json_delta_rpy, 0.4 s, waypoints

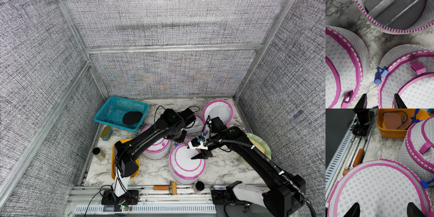R 173 -86 215, -15 79 -60, 98 21 3, 52. L 255 -9 216, 19 -8 -98, -41 -91 -1, 30. Camera -104 47 903, 64 2 -77, 0 -100 -2

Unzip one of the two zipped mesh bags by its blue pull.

{"right": {"position": {"x": -2.6, "y": 2.4, "z": -5.0}, "rotation": {"roll": 0.8, "pitch": 2.3, "yaw": 0.4}}, "left": {"position": {"x": 3.4, "y": -1.0, "z": -5.8}, "rotation": {"roll": 0.4, "pitch": 0.7, "yaw": -0.3}, "grip": 0.34}}
